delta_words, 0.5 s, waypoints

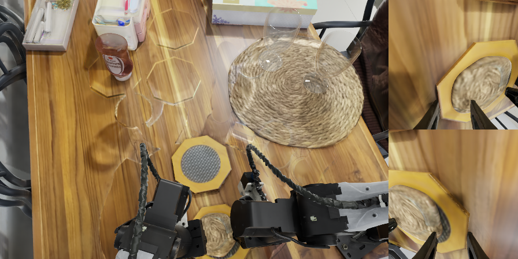R 109 694 55, -32 95 -7, 94 32 14, 39. L 0 693 41, 36 93 5, 92 -37 15, 39. Camera 714, 0 92 40, 100 0 0

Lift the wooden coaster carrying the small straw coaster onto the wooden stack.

R left 12 up 19 near 1 tipaway 1 tipleft 2 close 1 L right 8 up 17 away 1 tipright 1 close 1
